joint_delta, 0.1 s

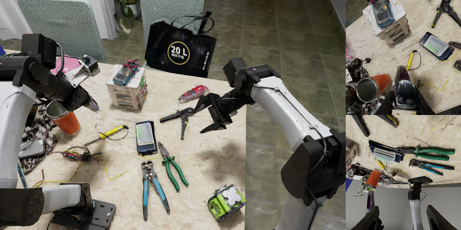R joints 28 112 107 -75 -43 83, 302 -17 215, -20 66 -72, -81 -53 -26, 69. L joints 13 68 86 -78 10 42, 258 342 294, 52 -5 -85, -46 -86 -22, 33. Camera -104 -17 778, 59 13 -80, 21 -98 0

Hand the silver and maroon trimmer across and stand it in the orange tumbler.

R500500500500500500501 L577536551465517547467
